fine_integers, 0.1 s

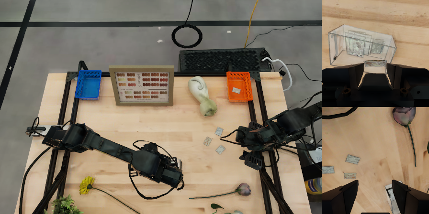R -71 -308 165, -15 31 -94, -92 30 24, 49. L -119 29 109, 20 -5 -98, -9 99 -7, 39. Camera -275 -10 1047, 40 2 -91, 1 -100 -1
-7105,-30837,16525,-17439,24871,5311,4902,-11906,2858,10901,-1463,29350,-906,3893

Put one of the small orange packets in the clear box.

-7099,-30831,16529,-17434,24858,5300,4842,-11591,2101,10536,-1776,29496,-829,0
